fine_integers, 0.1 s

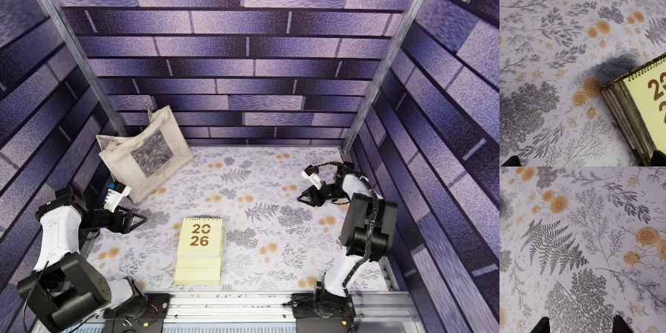R 357 -276 113, 26 69 -67, 71 -61 -35, 45. L 238 329 177, 45 -54 -71, -45 -82 34, 94. Camera -124 -55 882, 64 -1 -77, 0 -100 1
35745,-27601,11268,-22662,-8520,-7030,4467,23822,32893,17668,24840,-4707,7998,9413

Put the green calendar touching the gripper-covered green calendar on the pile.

35746,-27601,11270,-22660,-8527,-7042,4408,24045,33107,17567,24939,-4997,8212,9460
